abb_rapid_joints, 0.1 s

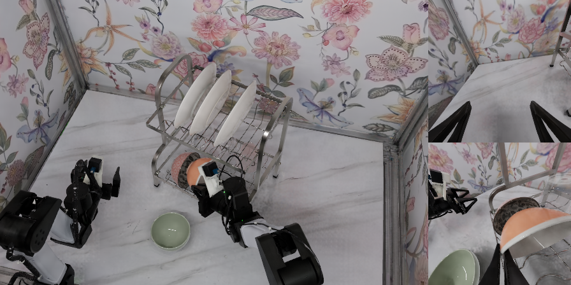R joints 35 104 48 34 -24 4, 354 28 124, 46 82 -34, 81 -54 -23, 5. L joints -2 91 11 71 -8 9, 363 323 112, 98 13 -16, 10 -98 -18, 94. Camera -251 -175 1204, 58 14 -80, 24 -97 0
T_ROB_R: MoveAbsJ [34.9,103.6,48.0,34.0,-24.4,4.3], vmax, fine, tool0;
T_ROB_R: g_MoveTo 4.9;
T_ROB_L: MoveAbsJ [-1.6,91.1,11.0,70.6,-7.8,9.0], vmax, fine, tool0;
T_ROB_L: g_MoveTo 93.6;

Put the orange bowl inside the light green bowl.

T_ROB_R: MoveAbsJ [34.4,102.7,47.8,37.7,-26.3,7.0], vmax, fine, tool0;
T_ROB_R: g_MoveTo 0.0;
